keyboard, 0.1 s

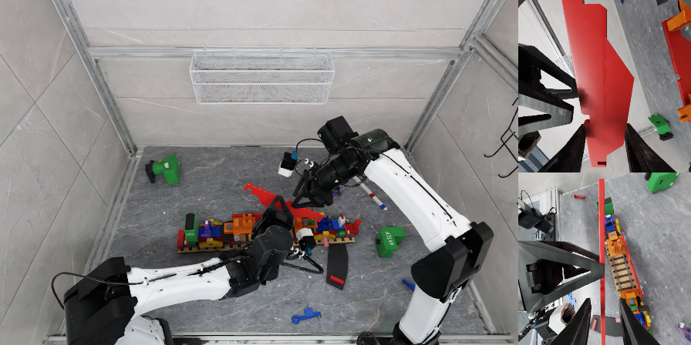R 101 613 422, -62 78 -3, 15 16 98, 34. L 46 631 414, 16 17 97, -40 91 -9, 47. Camera 888, 1 77 64, 100 -1 0

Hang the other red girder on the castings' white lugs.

R> a2 f3 x1 L> x11
